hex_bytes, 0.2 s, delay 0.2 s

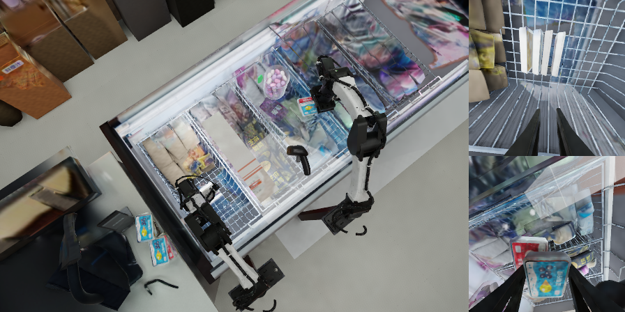R 353 1165 488, -1 100 -2, 27 -2 -96, 60. L -154 1381 93, -3 100 2, 70 3 -72, 23. Camera 1620, 0 97 23, 100 0 0

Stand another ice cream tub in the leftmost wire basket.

54B88079487E69652A65F8AB8B858773F8A164C3C7
